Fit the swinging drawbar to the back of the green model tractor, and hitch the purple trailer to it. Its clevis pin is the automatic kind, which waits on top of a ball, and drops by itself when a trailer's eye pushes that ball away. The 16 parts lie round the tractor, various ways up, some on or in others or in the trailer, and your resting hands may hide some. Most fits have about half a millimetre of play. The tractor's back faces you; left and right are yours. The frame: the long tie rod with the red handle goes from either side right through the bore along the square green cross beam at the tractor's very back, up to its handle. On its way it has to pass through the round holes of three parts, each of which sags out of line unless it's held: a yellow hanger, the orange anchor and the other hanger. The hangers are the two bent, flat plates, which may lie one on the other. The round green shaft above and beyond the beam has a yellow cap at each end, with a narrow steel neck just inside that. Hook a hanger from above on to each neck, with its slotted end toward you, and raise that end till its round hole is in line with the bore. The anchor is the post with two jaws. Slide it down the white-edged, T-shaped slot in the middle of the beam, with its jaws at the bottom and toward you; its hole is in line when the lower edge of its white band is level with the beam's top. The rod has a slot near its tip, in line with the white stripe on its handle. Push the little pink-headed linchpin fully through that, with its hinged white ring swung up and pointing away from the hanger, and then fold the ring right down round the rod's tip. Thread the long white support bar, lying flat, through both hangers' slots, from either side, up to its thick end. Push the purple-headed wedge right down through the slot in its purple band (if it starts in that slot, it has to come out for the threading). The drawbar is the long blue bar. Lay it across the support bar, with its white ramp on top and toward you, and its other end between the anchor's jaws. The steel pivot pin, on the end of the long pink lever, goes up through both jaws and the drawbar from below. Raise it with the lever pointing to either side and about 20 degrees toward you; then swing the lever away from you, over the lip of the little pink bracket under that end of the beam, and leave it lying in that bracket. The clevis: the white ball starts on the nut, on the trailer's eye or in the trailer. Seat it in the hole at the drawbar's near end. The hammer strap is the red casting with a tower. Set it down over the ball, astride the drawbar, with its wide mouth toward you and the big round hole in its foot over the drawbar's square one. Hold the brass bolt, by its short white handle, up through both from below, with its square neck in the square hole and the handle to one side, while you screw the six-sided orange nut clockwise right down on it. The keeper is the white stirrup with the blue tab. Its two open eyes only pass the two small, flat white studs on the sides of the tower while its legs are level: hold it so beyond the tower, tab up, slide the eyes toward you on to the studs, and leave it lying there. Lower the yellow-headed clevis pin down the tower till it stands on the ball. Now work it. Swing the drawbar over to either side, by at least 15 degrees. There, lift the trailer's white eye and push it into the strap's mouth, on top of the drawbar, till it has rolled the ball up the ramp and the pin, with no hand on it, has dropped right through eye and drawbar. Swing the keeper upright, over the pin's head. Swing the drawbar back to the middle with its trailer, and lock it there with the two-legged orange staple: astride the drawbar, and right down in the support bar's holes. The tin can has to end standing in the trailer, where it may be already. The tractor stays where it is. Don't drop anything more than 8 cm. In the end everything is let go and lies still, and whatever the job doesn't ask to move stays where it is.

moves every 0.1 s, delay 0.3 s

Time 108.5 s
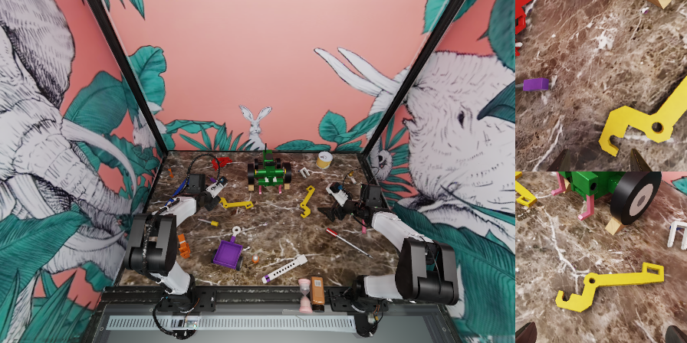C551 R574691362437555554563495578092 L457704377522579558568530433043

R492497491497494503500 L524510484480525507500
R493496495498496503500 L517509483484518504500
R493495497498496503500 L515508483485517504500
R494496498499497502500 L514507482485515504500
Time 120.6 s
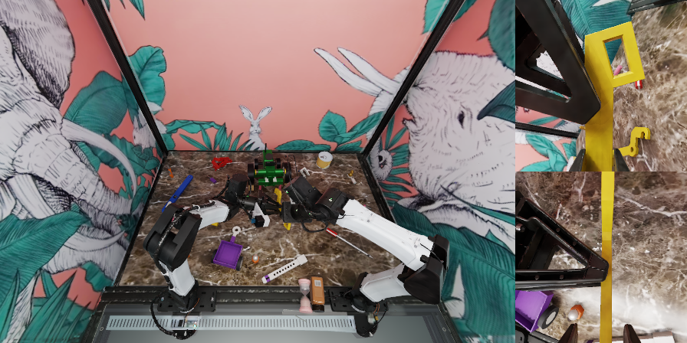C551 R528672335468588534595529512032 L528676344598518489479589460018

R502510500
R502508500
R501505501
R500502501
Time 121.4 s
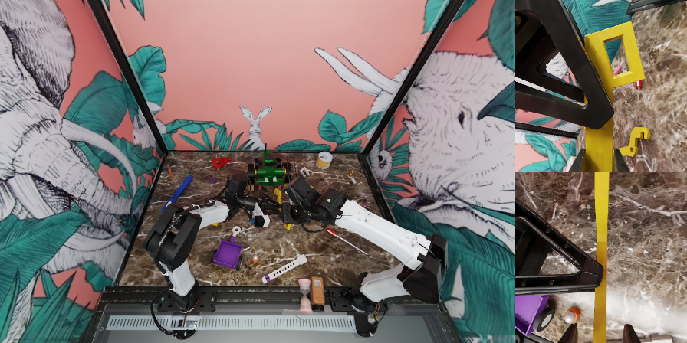C551 R528674335469589534595528512032 L528676344598518489479589460018

R500500499500501500468
R500500499500501500468
R501500500500501500487
R501500500500501500493
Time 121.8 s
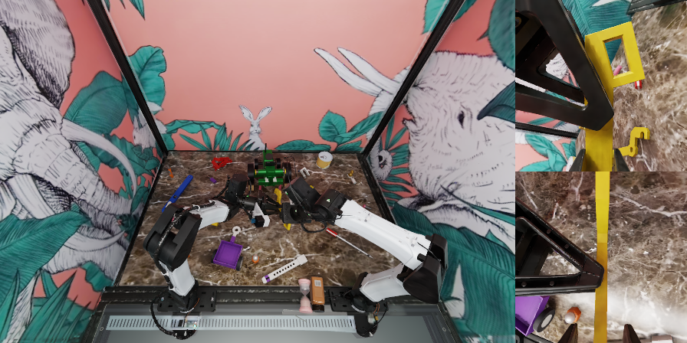C551 R528674335469589534595528512023 L528676344598518489479589460018

R500500500500501500493
R500500500500500500493
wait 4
L500500501500500500518
L501500500500500500518
L500499501500500500515
L500500500
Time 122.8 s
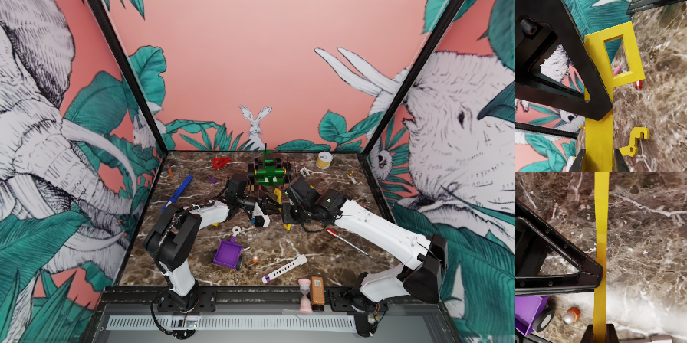C551 R528675335469589534595528512008 L528676344598518489479589460019

L501500500
L501499500
L491498502
L481497504
L470495504499499500500
L462491505499498499500
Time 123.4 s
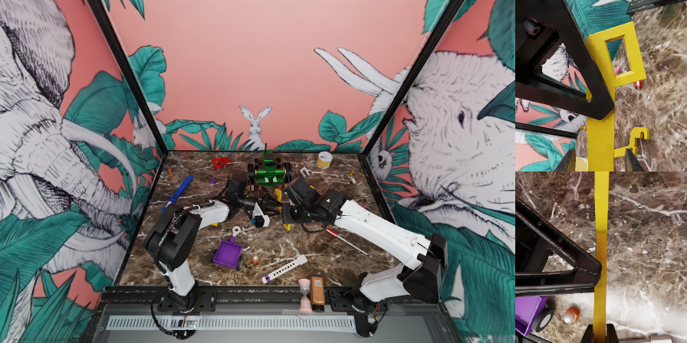C551 R529675335470589534595528512008 L528676344598518489479589460035

L464491501495495499500
L469494497490492500500
L473499496485489501500
L475499499482486501500
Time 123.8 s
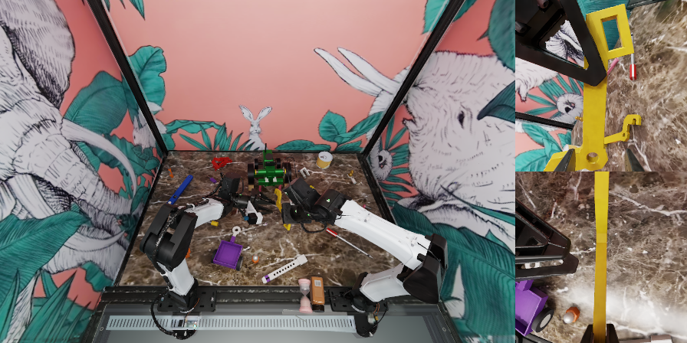C551 R529675335470589534595528512008 L519677347598519492479587456035

L475498504482484501500
L475498507483482501500
L475498509483481502500
L474499509483481502500
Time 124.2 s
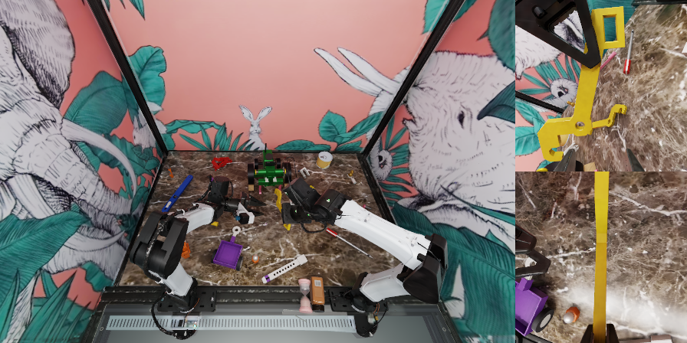C551 R529675335470589534595528512008 L511679346598520499483578440035

L474499510483481502500
L473502509482481503500
R491504512507502499493 L474504507481482503500
R482508523513503497493 L475505506481482503500
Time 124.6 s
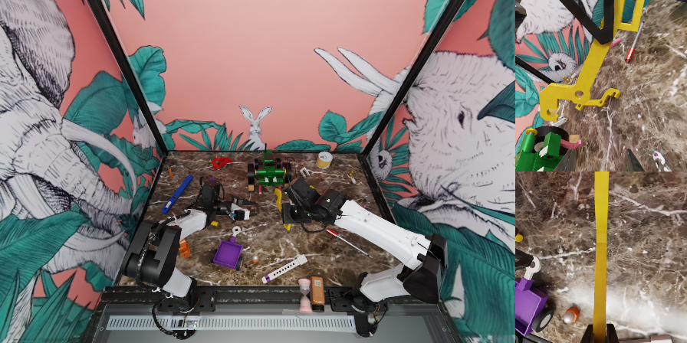C551 R529675335470589534595528512008 L503680347597523511493565425035

R482509525513504496493 L480504504485486502500
R479511528516504496493 L480504504486486502500
R479509533519506496493 L479505504485485503500
R481506530518505497493 L481503503488487502500
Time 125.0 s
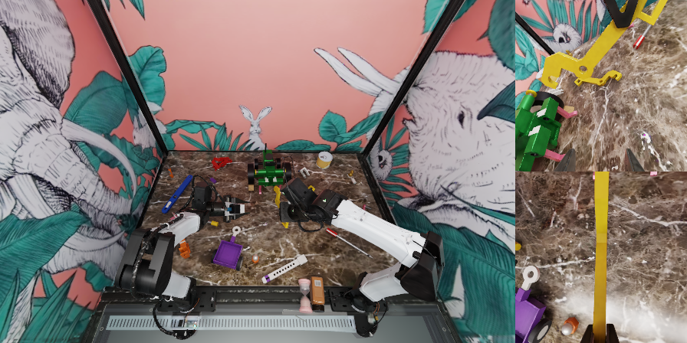C551 R526676339472588540596525513008 L496682349593529522505551414035

R480508532518505496493 L480503503487486503500
R479508535520506496493 L478505503486486503500
R482506530518505497493 L481504503488487502500
R479505532520505496493 L480503503487487502500
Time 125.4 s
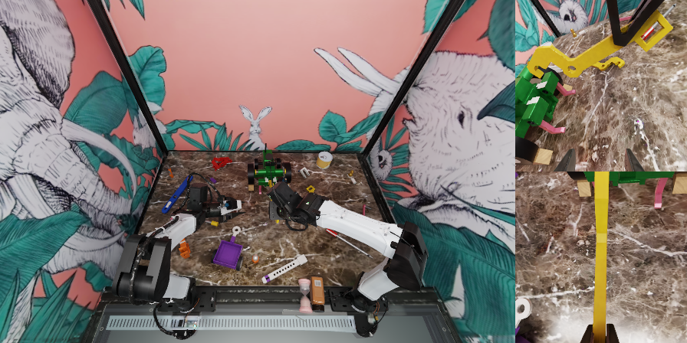C551 R520681347478582553598518512008 L491684350589534529515538409035

R478502535522505496493 L479502504486486503500
R480500531519504496493 L481501504489488503500
R479499531519504496493 L481498505490487503500
R480494530519504497493 L482496506491488502500
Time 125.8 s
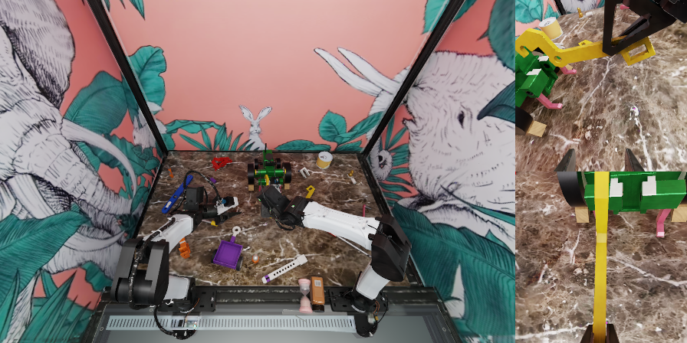C551 R515686356485574566599511510008 L486686350585540533525525406035

R479493529519504498493 L481494507492488502500
R484494522516503498493 L485493507495491502500
R488496517513502499493 L487493506496492502500
R490496515510502500493 L488492506497492502500
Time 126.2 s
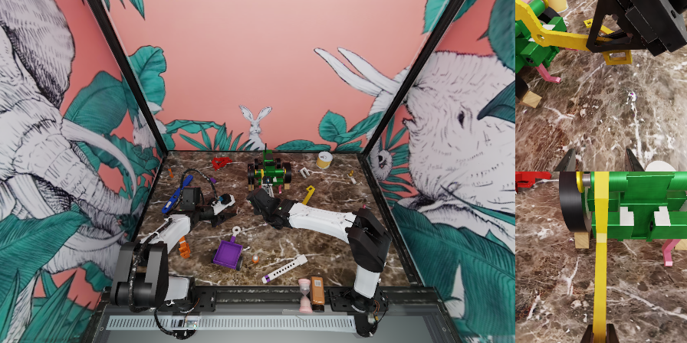C551 R510690364492564576600504507008 L481689350580547536535512407035

R491498513509501500493 L488492507497492502500
R493501511507501499493 L489490507499493502500
R494501510506501499493 L490490507499494502500
R495501509506501500493 L490490507500495502500
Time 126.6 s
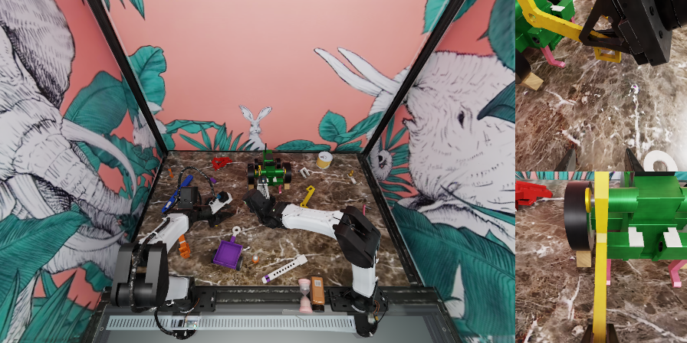C551 R507691369494556582600502505008 L478691350577552537541504409035

R496502509505501500493 L490490507500495502500
R496502510505502500493 L490491507500495502500
R498501508504502499493 L492491506501496502500
R498500506504501499493 L494491506502497501500
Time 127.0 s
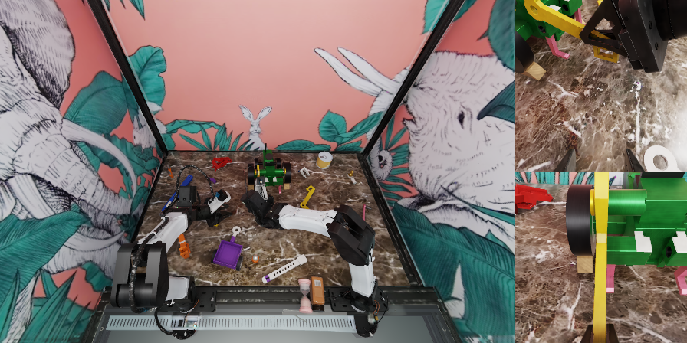C551 R505693371495553585600501505008 L476691351575554538545500411035

R498496504503501500493 L495490506503497501500
R499494504503501500493 L495490506503498501500
R499496504 L495490506504498501500
R500496504 L496490506504498501500
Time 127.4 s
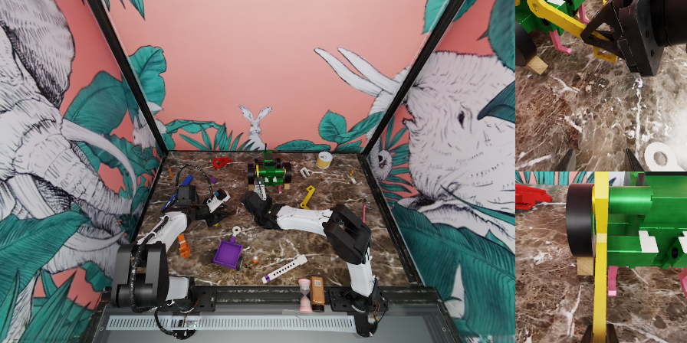C551 R505695372496552586600500505008 L475691351574556538547498412035

R499497503 L498492504503499501500
R499499502 L499495502
L500498501
hold
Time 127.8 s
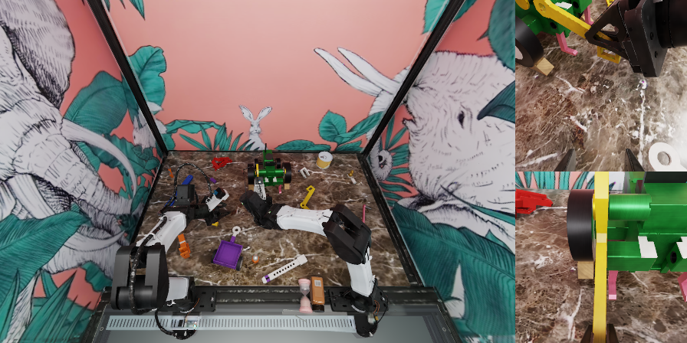C551 R505694373496550586600500504008 L474690352573555540549500413035

hold
hold
hold
R500506499501499500493
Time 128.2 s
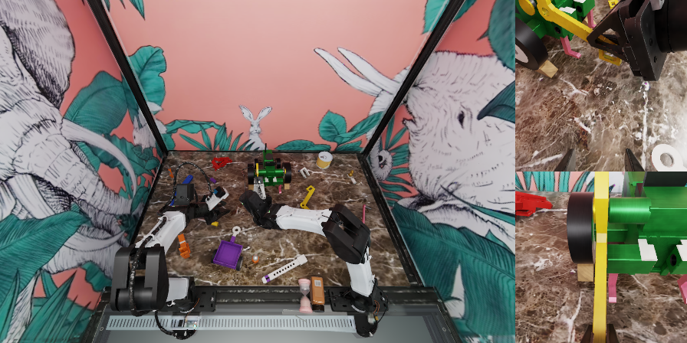C551 R505694374497550587600500504008 L474689353572555542549501413035

R500512498
R501513498
R505514496
R506513496
R507510496
R507510496
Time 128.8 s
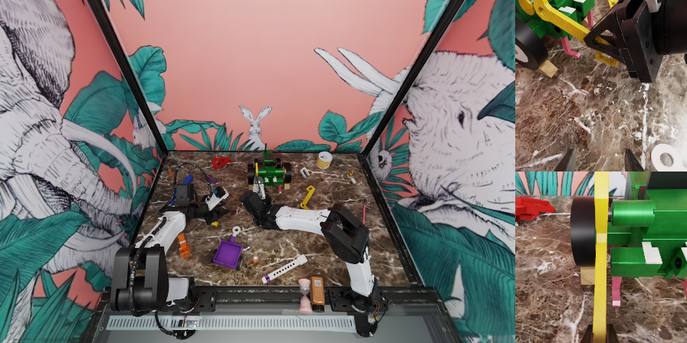C551 R504694374495548588600502504008 L474689353572555541549501413035

R507512496
R506513496
R505515496
R504517496
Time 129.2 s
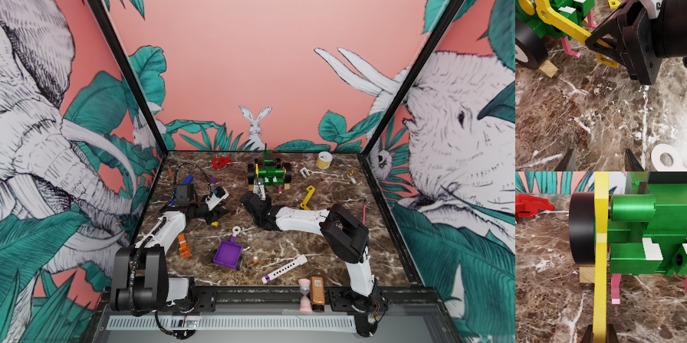C551 R504695374495548588600501505008 L474689353572555541549501413035

R505518496498499498493
R505519496497499498493
R504519496497499498493
R503518496497499498493
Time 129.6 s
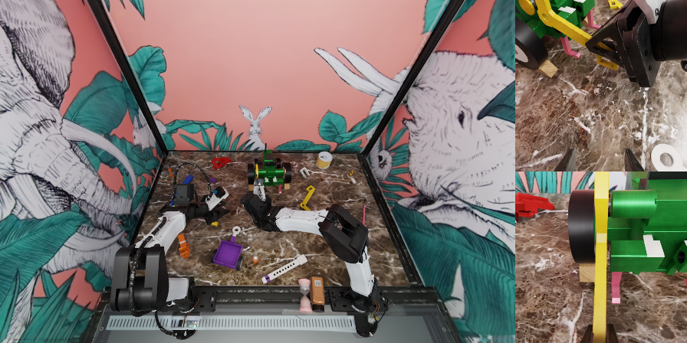C551 R504697374495547588600502505008 L474689353572555542549501413035

R503516496497499499493
R504515495497499498493
R504515494496499498493
R504515494496499498493
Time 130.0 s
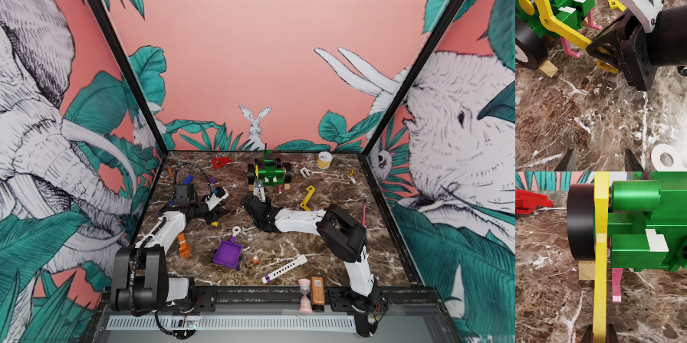C551 R504698374495547588600502505008 L474689353572555542549501413035

R504515494496499497493
R504515494496499497493
R504515494496499497493
R505514495496499497493
R505514495496499497493
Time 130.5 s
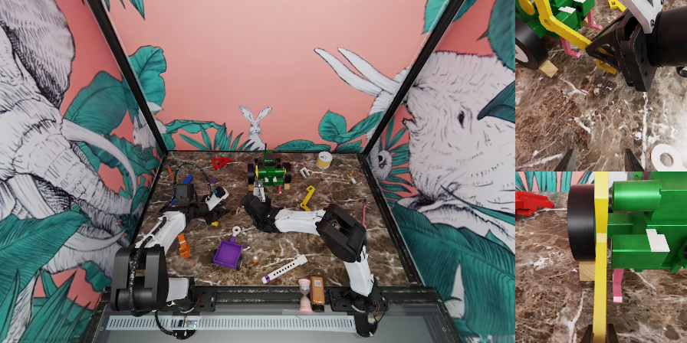C551 R504698374495546588600502505008 L474689353572555542549501413035

R504513495496499496493
R503511496496499497493
hold
R499497500
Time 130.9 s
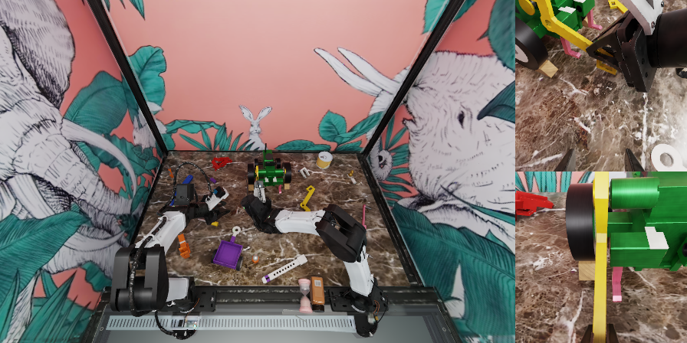C551 R504700374495548588600502505008 L474689353572555542549501413035

R499497500
R499497500
R499497501
R499497500
R499497500
R499497500
R499497501
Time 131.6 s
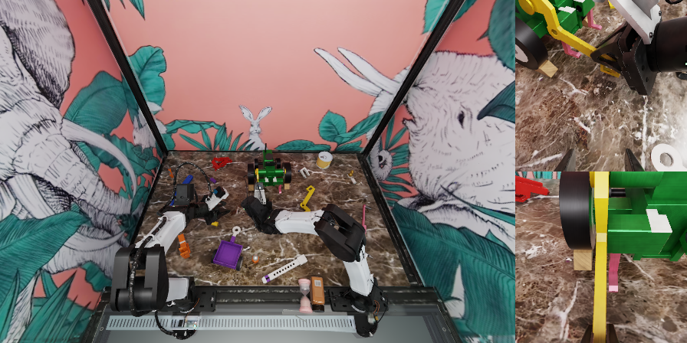C551 R505702373495549587600500505008 L474689353572555541549501413035

R500497501
R499502503505500500493
R498506504509500501493
R499510505511500500493
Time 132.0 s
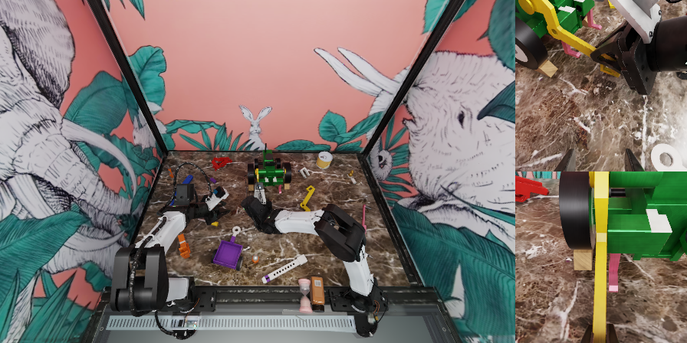C551 R505702373495550587600500505008 L474689352572555541549501413035

R500510507512500500493
R501509507511501499493
R502509507511501499493
R502509508511501499493
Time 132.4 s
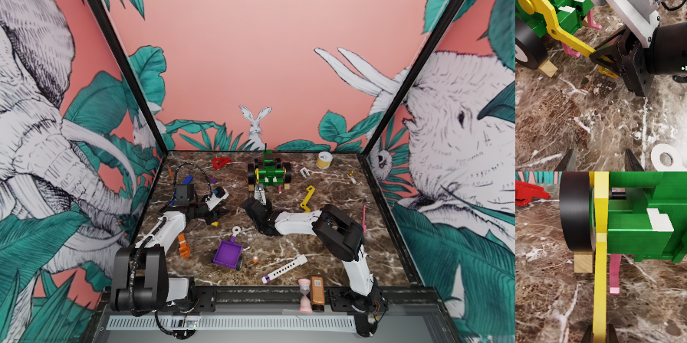C551 R505704374495545589600502505008 L474689352572555541549501413035

R502509508512501499493
R502508506509500498493
R501505504507500498493
R501504502504500498493
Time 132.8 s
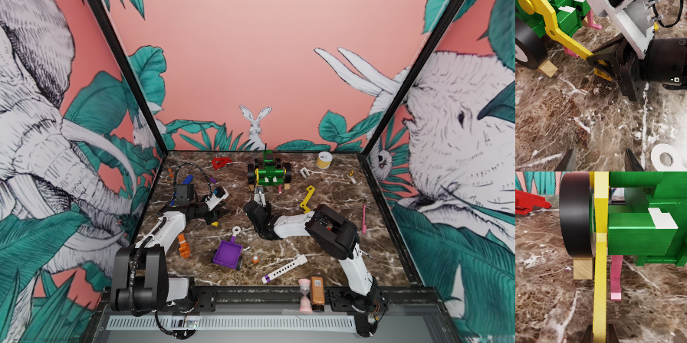C551 R504706375495537593600502505008 L474689352572555541549501413035

R501503501503499498493
R501503501503499498493
R501502501503499499493
R501502501
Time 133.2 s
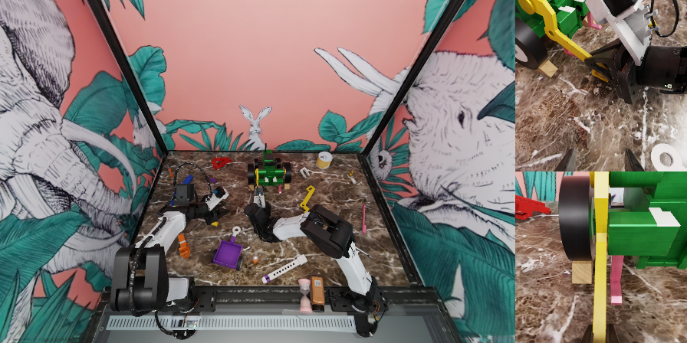C551 R504707376495533594600502505008 L474689352572555541549501413035

hold
hold
hold
hold
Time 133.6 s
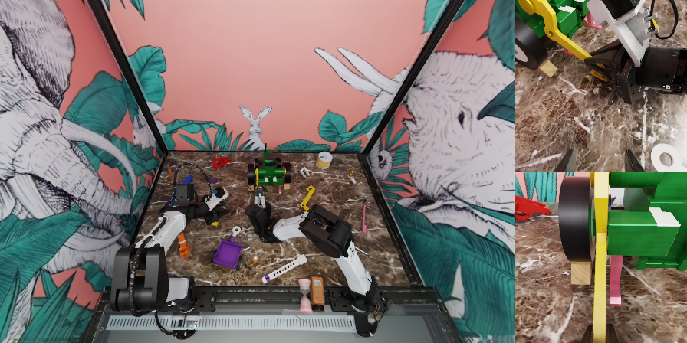C551 R505707377495531595600500505008 L474689352572555541549501413035

hold
R500500500499501500514
R500500500499501500512
R500500500500501500509
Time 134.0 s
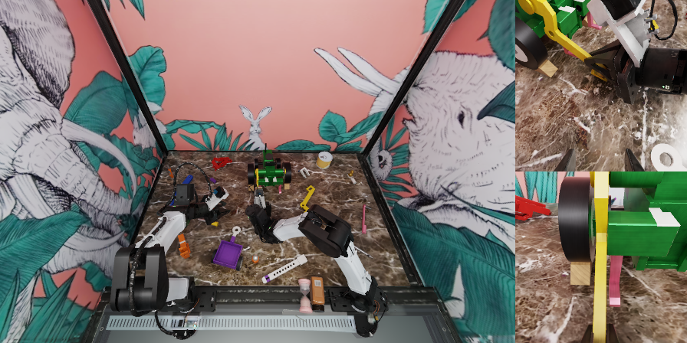C551 R505707377495530595600500506008 L474689352572555541549501413035

R499495501
R499491502502501503500
R499491503502501503500
R499488492502501503500
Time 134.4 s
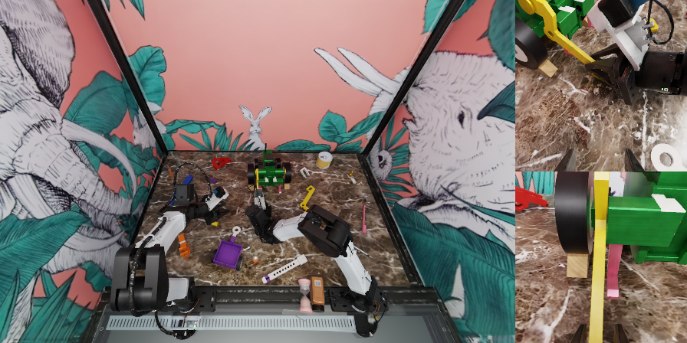C551 R505710376495532595600497506019 L474689352572555541549501413035

R498485482502500503500
R506481476499502503524
R510471474497504505524
R523466487492509508513
R535470498487513508500
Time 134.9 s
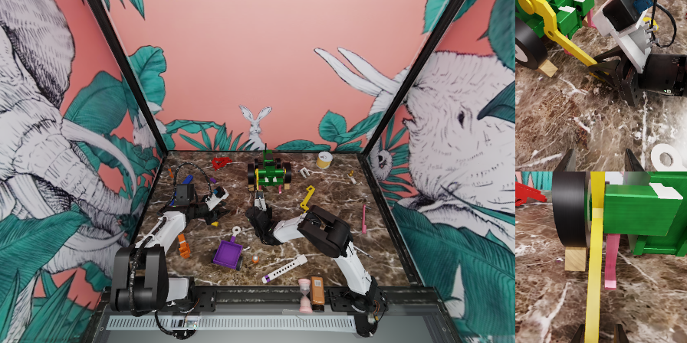C551 R506711374496534594600496506024 L474689352572555541549501413035

R544482504482515507500
R549492507478515506500
R547495506477514506500
R544494502476513507500
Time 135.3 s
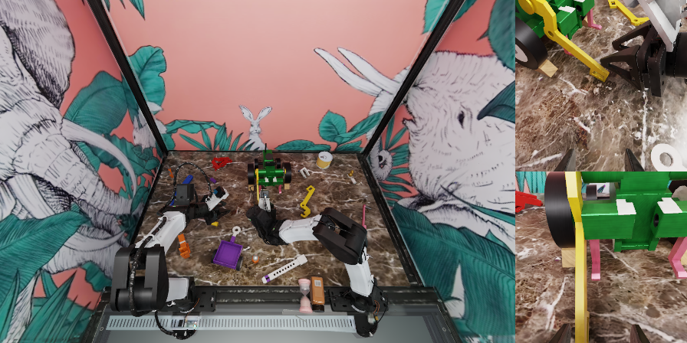C551 R512703369499541591600503499042 L474689352572555541549501413035

R542494500476512508500
R542494500476512508500
R542496499476512508500
R541496499476512508500
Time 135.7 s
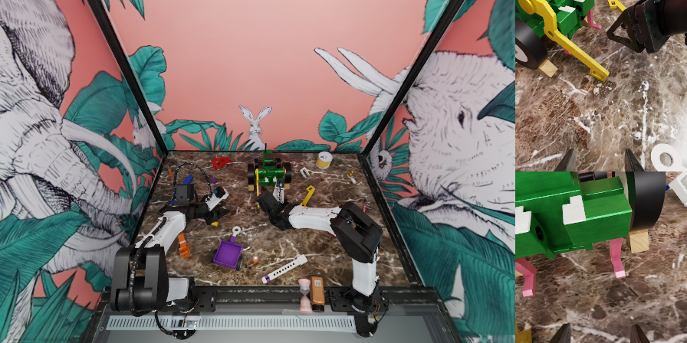C551 R527704373511560579598506482042 L474689352572555541549501413035

R540497497476512508500
R540498497476512508500
R538501496477511507500
R533506494478509506500
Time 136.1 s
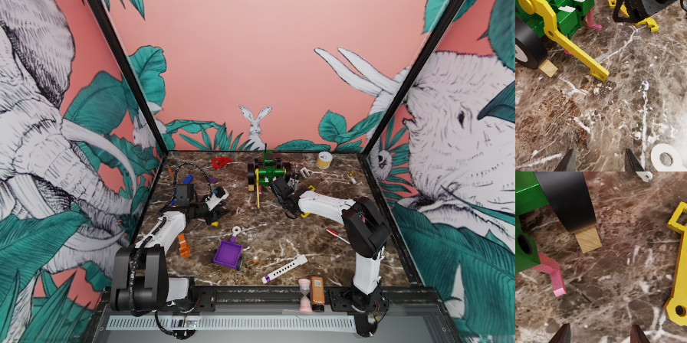C551 R541704376517577561594507465042 L474689352572555541549501413035

R526510492480507505500
R515509490485503503500
R511507491487503502500
R510504494490502502500
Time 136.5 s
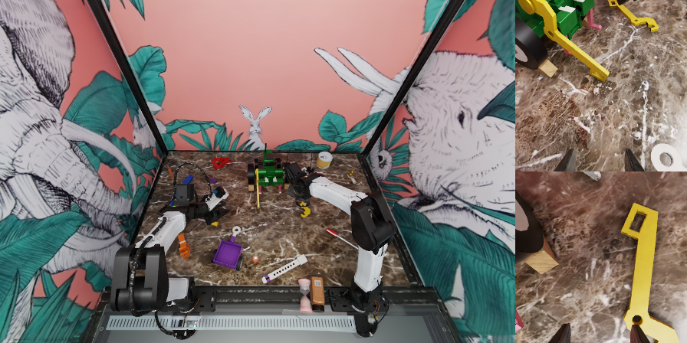C551 R554704379517589543587507452042 L474689352572555541549501413035

R510503497491503502500
R512503498492503502500
R511502498492503502500
R509501498493502502500
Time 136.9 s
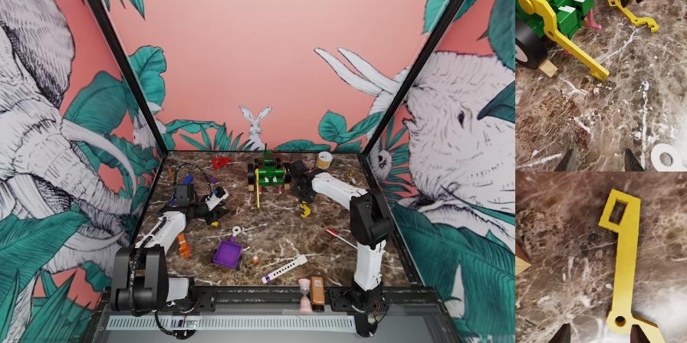C551 R558707378516593533585504448042 L474689352572555541549501413035

R508501498493502501500
R508501498493502501500
R506500498494501501500
R504499496496500500500
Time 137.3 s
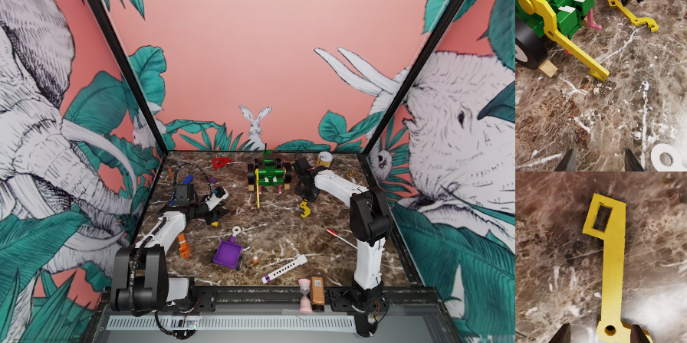C551 R561708378515595527583503444042 L474689352572555541549501413035

R503498496497500500500
R501497497
R501497497
R501497497
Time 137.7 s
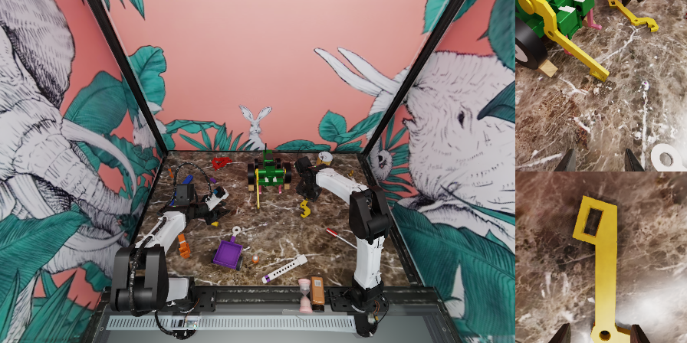C551 R563709379515596523582502443042 L474689352572555541549501413035

R501498498
R501498499
hold
hold
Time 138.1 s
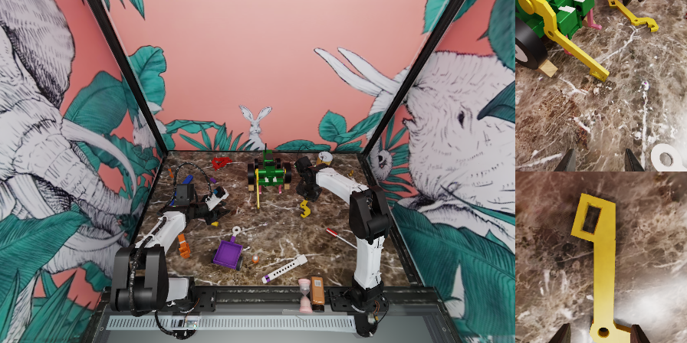C551 R563708378515596522582501443042 L474689352572555541549501413035

hold
hold
hold
R501508502
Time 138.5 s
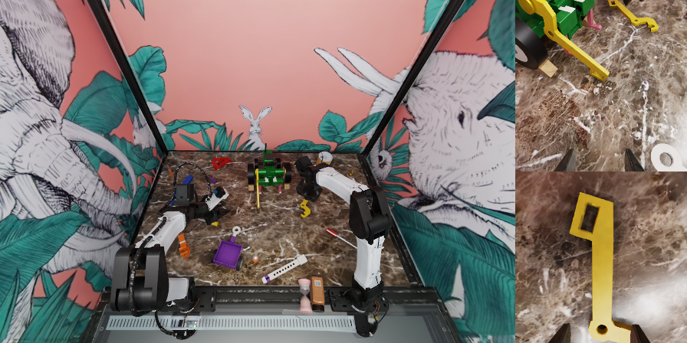C551 R563708378515597521582500443042 L474689352572555541549501413035

R501514503501499500500
R502518504
R502517502
R501517501
R501515501501499500500
R501515501
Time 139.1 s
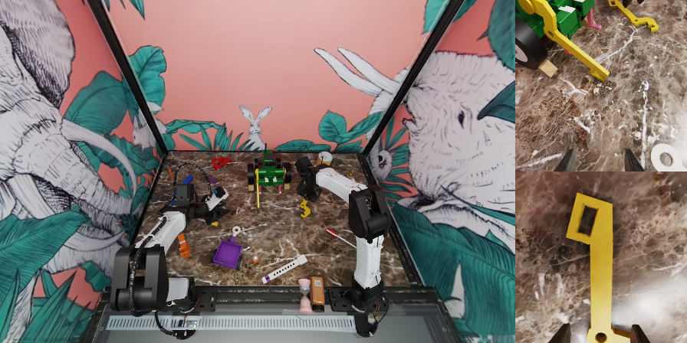C551 R563710378515597521582500442042 L474689352572555541549501413035

R501516500
R501516500
R501514499
R501511499
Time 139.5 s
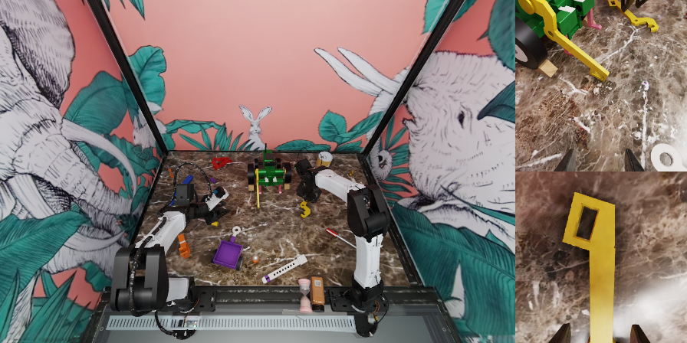C551 R564713379515596522582501443043 L474689352572555541549501413035

R501508498
R501507498
R501507497
R502507497
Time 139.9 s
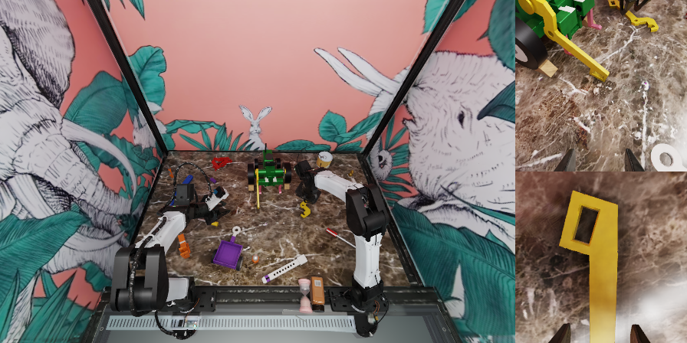C551 R564716380515596522582501443043 L474689352572555541549501413035

R501505497
R501503499
R500501500
hold
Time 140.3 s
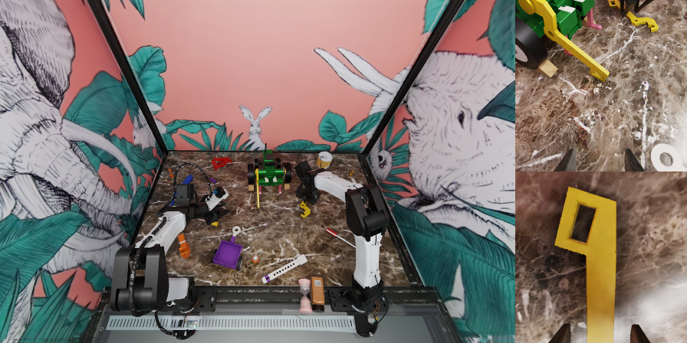C551 R564717379515596522582501443043 L474689352572555541549501413035

hold
hold
R500500500500500500460
R500500500500500500460
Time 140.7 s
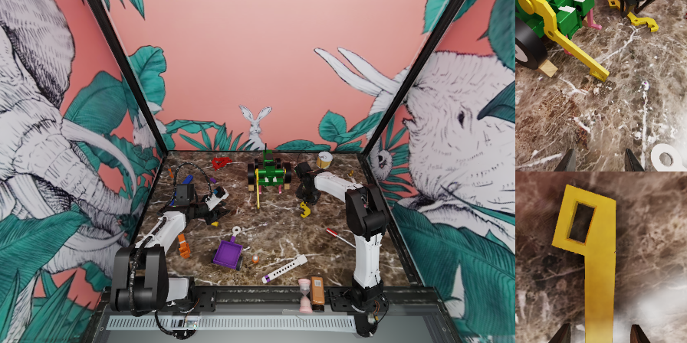C551 R564717379515596522582501443043 L474689352572555541549501413035

R500500500500500500479
R500500500500500500482
R500500500500500500482
R500500500500500500482
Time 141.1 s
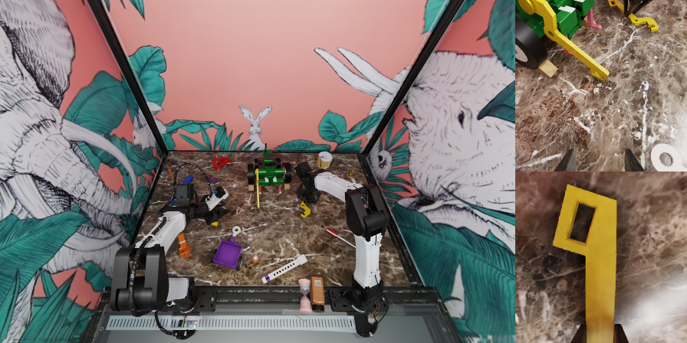C551 R564717379515596522582501443019 L474689352572555541549501413035

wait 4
R500487500 L507478497498496501500
R500474500 L514456493496491502500
R497468499502497502490 L518444492495488504500
R494463500504494504490 L516444495494484504500
R492461499505491505490 L511459495490481505500
R492465500505492505490 L504480496488483505500
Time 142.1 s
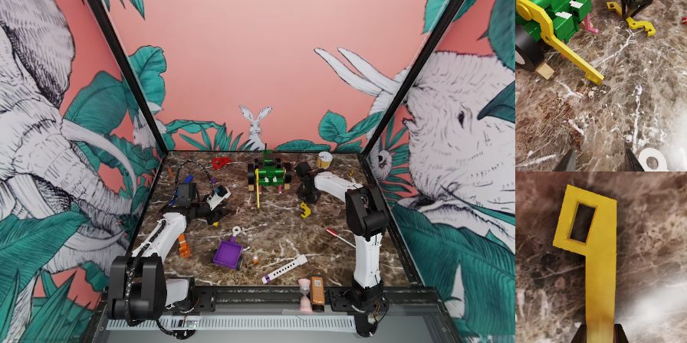C551 R564717379515597521583500444018 L477682350571556542551500414035

R491471497506489506490 L504480496488481505500
R489477494506486506490 L507475495489480506500
R487479494507485507490 L510468495491479506500
R483475499510482509490 L513466493491476507500
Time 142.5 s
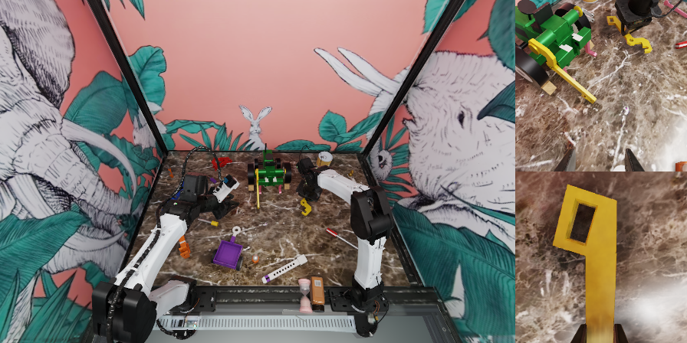C551 R562710379510596525586504449018 L484667348565561546559498419035

R479472501513479511490 L512471493489472508500
R481474502512483509490 L506484497490476507500
R480473503514481509490 L505493498489473508500
R478472504515479510490 L506497497488471510500
